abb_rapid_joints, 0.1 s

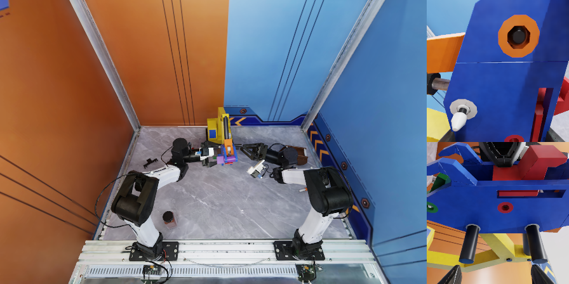R joints 11 104 45 81 -63 -97, 364 -85 254, 25 95 17, -48 -3 88, 64. L joints -20 99 53 51 65 26, 337 17 252, 9 -100 2, -86 -9 -51, 71. Camera -128 55 874, 65 0 -76, 0 -100 0
T_ROB_R: MoveAbsJ [10.6,103.6,45.4,80.8,-62.8,-96.6], vmax, fine, tool0;
T_ROB_R: g_MoveTo 63.6;
T_ROB_L: MoveAbsJ [-20.4,98.7,52.5,50.9,64.7,26.1], vmax, fine, tool0;
T_ROB_L: g_MoveTo 70.7;

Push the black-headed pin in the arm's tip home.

T_ROB_R: MoveAbsJ [12.2,102.6,45.6,79.4,-61.4,-98.2], vmax, fine, tool0;
T_ROB_R: g_MoveTo 64.2;
T_ROB_L: g_MoveTo 29.3;
